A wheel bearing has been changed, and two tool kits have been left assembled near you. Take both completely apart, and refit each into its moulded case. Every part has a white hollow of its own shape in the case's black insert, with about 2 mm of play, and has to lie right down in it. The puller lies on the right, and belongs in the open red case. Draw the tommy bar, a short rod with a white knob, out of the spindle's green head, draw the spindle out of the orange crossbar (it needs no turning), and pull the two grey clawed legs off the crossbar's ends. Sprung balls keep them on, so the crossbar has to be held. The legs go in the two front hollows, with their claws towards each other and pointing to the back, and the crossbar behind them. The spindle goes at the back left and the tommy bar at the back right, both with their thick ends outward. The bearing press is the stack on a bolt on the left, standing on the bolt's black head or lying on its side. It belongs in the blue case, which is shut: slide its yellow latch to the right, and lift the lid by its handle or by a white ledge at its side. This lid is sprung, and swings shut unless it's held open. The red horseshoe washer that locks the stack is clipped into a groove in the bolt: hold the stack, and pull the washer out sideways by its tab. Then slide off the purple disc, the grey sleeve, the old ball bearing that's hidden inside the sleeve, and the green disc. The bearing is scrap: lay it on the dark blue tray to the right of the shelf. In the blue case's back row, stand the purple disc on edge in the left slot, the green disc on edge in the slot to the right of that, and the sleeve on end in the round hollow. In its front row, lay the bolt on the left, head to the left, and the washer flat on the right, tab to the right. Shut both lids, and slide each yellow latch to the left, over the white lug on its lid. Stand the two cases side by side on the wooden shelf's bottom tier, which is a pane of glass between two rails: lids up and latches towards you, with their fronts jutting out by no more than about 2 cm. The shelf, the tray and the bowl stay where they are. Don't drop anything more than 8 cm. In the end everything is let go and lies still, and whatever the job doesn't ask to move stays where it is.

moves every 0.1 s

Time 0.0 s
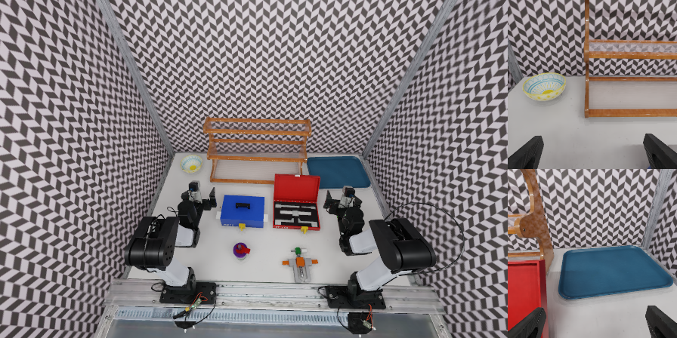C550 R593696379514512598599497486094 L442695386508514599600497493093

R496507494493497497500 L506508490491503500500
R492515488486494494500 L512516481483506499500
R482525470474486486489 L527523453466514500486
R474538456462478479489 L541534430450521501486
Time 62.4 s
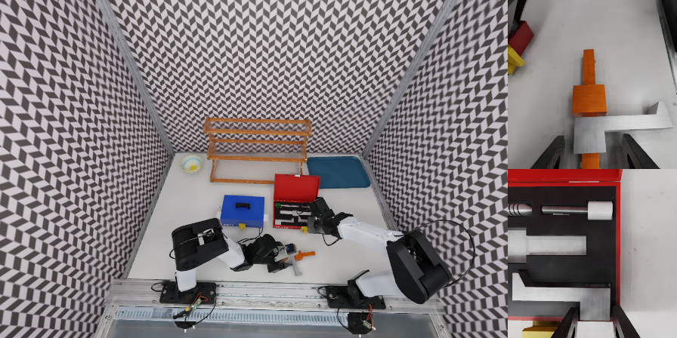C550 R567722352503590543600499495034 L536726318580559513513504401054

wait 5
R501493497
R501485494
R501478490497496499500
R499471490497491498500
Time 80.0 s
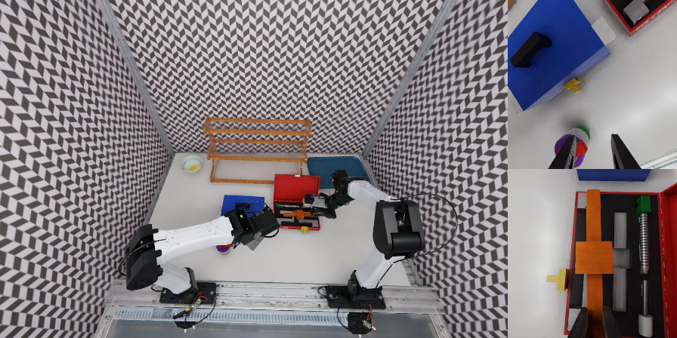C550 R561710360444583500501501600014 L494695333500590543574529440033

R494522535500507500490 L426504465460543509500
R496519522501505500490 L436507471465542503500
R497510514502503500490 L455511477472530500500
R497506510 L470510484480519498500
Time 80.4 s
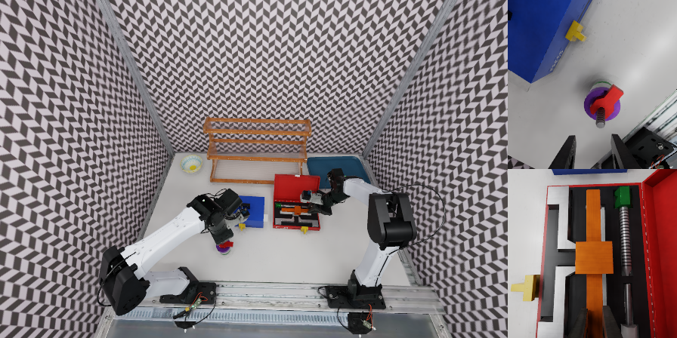C550 R561716367444583503506501600014 L469694330502599513550510414033

R498506506 L488508486486512498500
R498506504 L497507487490508498500
R498506504 L501505489492505498500
R498506503 L501505490493502498500
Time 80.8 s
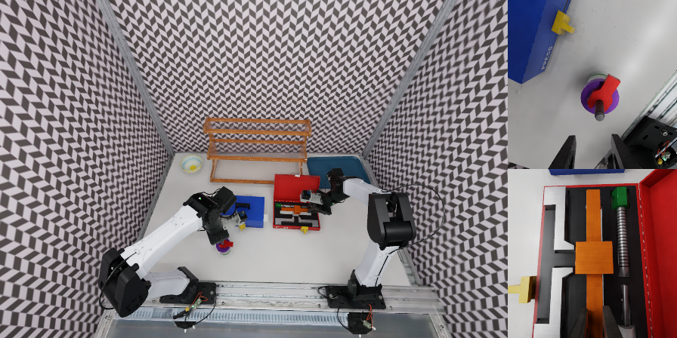C550 R560716368444582503506500600014 L467695329503600508542506410033

R499505503 L500504491493500499500
R499502503 L500504492494500499500
R500500502 L500504493495500500500
L500504495496500500500
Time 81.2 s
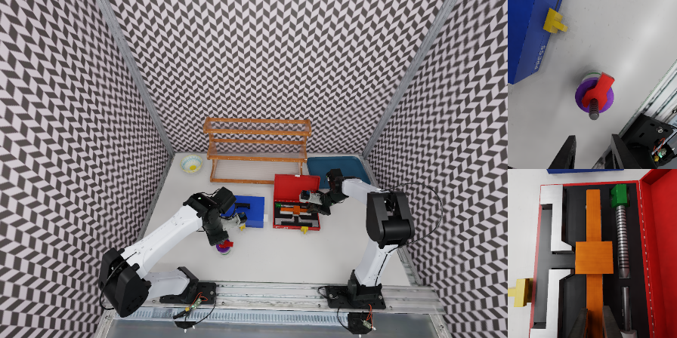C550 R560717368444582503507501600014 L467695327504600504542502409033

L500503497
hold
hold
hold
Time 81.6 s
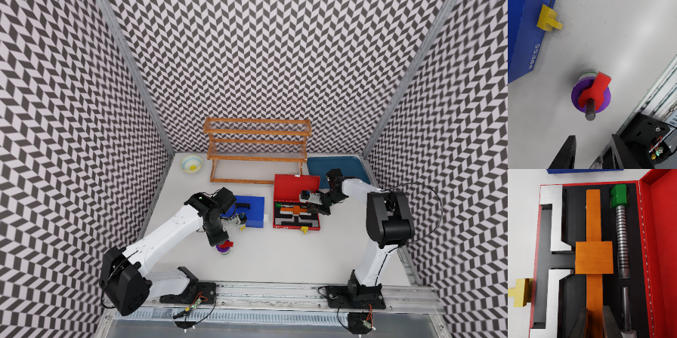C550 R560717368444582503507501600014 L467696326504600502542500409033

hold
R501504500502500500490 L501507502
R502509499503501501490 L502514504
R502509498 L504520505
R502506498 L505521507
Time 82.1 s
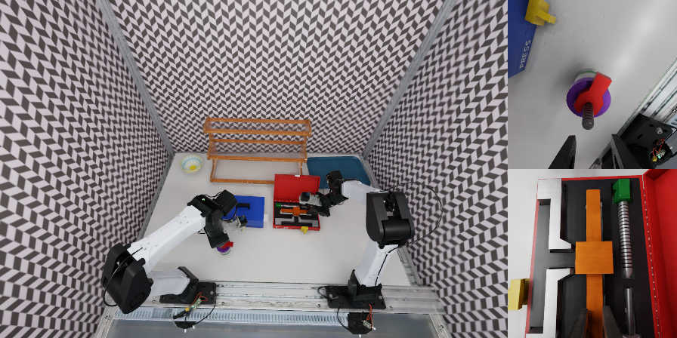C550 R560720367443582504507500600014 L467700326502600499542498409033

L506518508503499498500
L506515509503499498500
R502499499 L506512508503500498500
R502500498 L505511507503500498500
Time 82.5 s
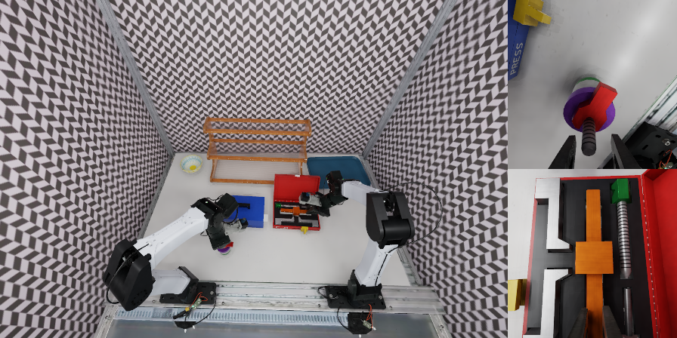C550 R560720368443582505507499600014 L467706326502600499542498409033

R501499497 L504507506503499498500
R500499498 L504503506503499498500
R500498499 L504500506503500498500
R500497500 L503499505
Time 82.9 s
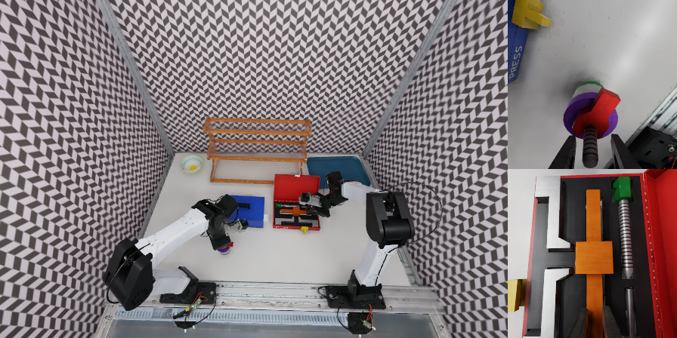C550 R560720368443582505507499600014 L468707327503600500542499409033

R500497500 L503499504
R500497500 L502500503
R500497500 L501500502
R500497500
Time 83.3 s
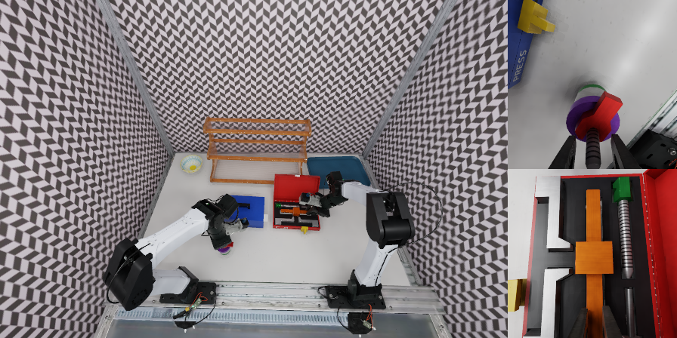C550 R560720368443582505507499600014 L468707328504600501542500409033

R500498500
hold
hold
hold
hold
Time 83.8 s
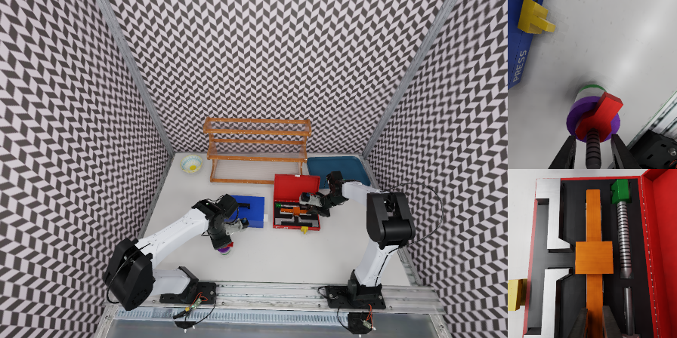C550 R560720368443582505507499600014 L468707328504600502542500409033

R500502499 L500499500500500500467
R500503500 L500499500500500500467
R500505500 L500499500500500500487
R500506501 L500499500500500500490
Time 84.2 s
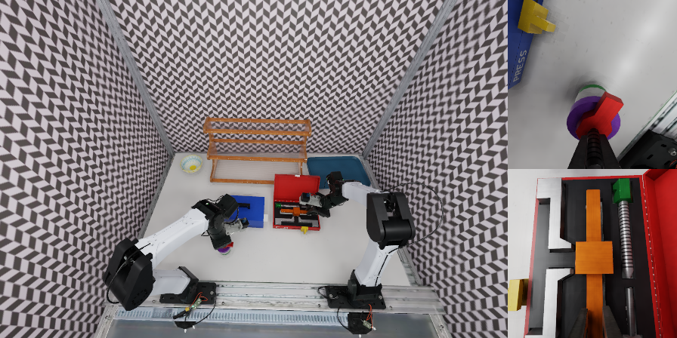C550 R560720367443582505507499600014 L468707328504600502542500409011

R500505501 L500490499500500500490
R500505502 L500481499500500500490
R500505501 L500468499499499500490
R500505501 L501456500
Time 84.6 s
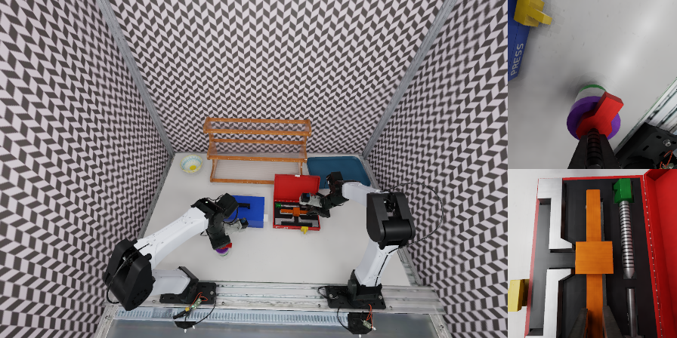C550 R560720367442582505507499600014 L467704327502600499542498409011

R500505501 L512461503502488499490
R500505501 L521473500501478499490
R501505501 L535487494499460501490
R501504500 L546494493498446502490
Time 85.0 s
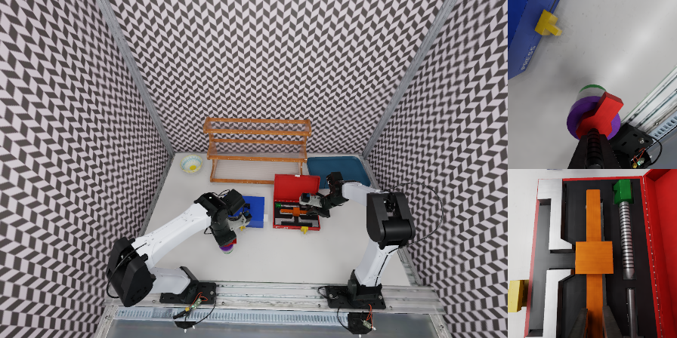C550 R560720367442581505507499600014 L474698325502600499558498419011

R501504500 L554496496500437502490
R501504500 L557495499503432501490
R501504500 L559494500505430500490
R501504500 L560494501506430500490
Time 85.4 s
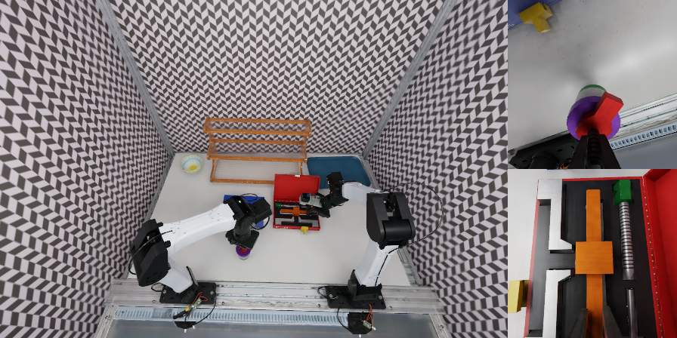C550 R560720367442581505507499600014 L491699321499600497593500463011

R501504500 L560494501506431500490
R501502499 L559495500507431501490
L556495499507434501490
L553495498507438501490
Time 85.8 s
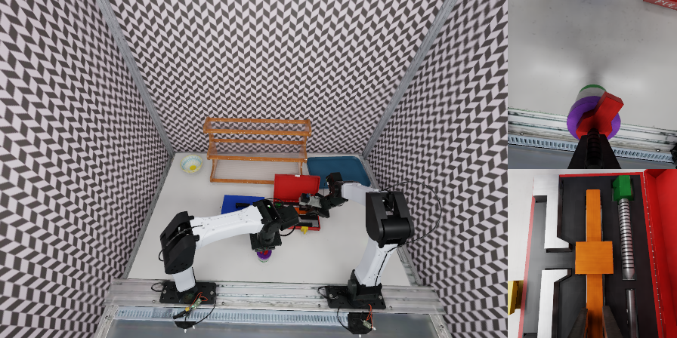C550 R560721368442581505507499600014 L511700319498600499597502522011

L539499499506451501490
L527503500506463502490
L512509501505477502490
L506512503505488502490
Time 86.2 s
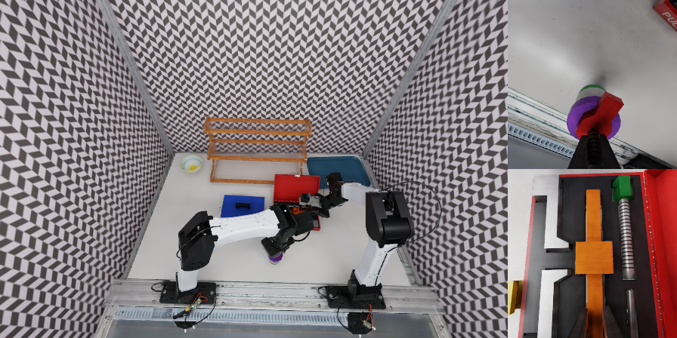C550 R560721368442581505507499600014 L519703318497600500585502553011

L504510504505494501490
L502511503504497501490
L501511502504498502490
L501511502503498502490
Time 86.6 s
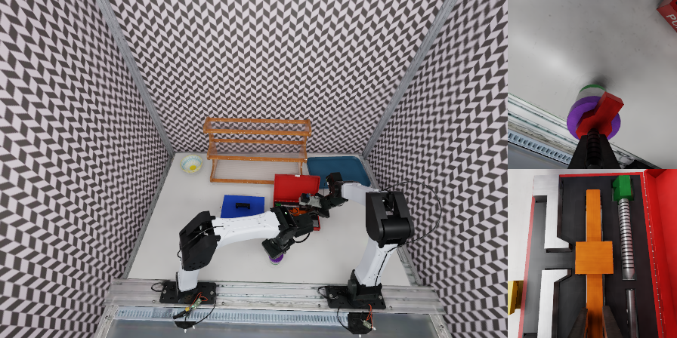C550 R560721368442581505507499600014 L520706318498600501583502556011

L501507502504499502490
L501504502504499501490
L500501502504499501490
L500500502503499501490
